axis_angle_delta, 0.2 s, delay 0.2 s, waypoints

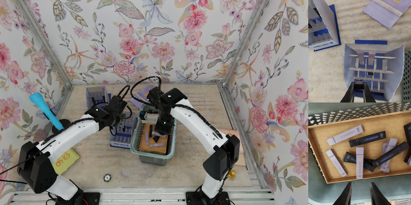R 252 -97 214, 5 8 -100, 95 -31 2, 28. L 350 137 167, 56 5 -82, -9 -99 -12, 13. Camera -123 -61 884, 63 0 -78, 0 -100 -1

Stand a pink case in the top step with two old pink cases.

right position: -0.4 -0.7 -1.1; rotation: -0.94 0.33 -0.05 4.4; gripper: 2.8
left position: 1.0 1.8 -2.0; rotation: 0.01 -0.87 0.49 5.1; gripper: 0.7
